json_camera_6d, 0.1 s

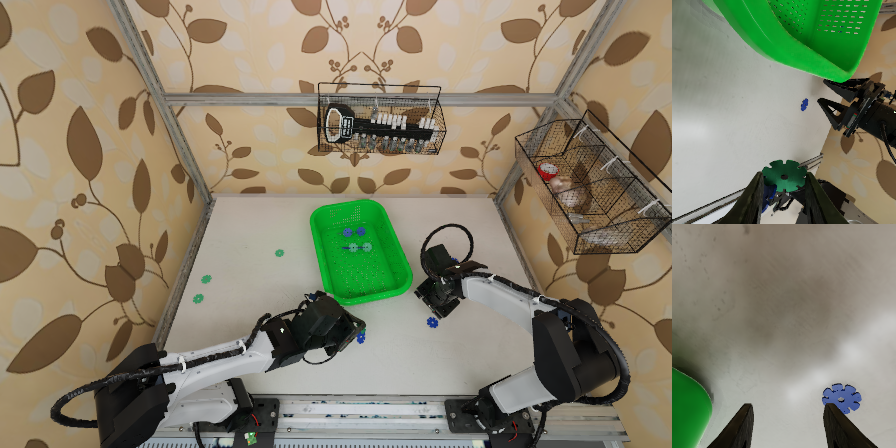R 271 232 892, -4 47 88, 64 69 -34, 50. L 56 263 769, 70 13 70, 53 -76 -39, 31. Camera 882, 0 -64 -77
{"right": {"position": [0.271, 0.232, 0.892], "rotation": [0.769, -0.551, 0.325, 0.638, 0.692, -0.337], "gripper": 0.050}, "left": {"position": [0.056, 0.263, 0.769], "rotation": [-0.478, -0.641, 0.601, 0.529, -0.756, -0.386], "gripper": 0.031}}

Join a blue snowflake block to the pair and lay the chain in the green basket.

{"right": {"position": [0.280, 0.267, 0.890], "rotation": [0.760, -0.521, 0.389, 0.650, 0.623, -0.435], "gripper": 0.050}, "left": {"position": [0.056, 0.263, 0.769], "rotation": [-0.476, -0.641, 0.602, 0.528, -0.756, -0.387], "gripper": 0.020}}
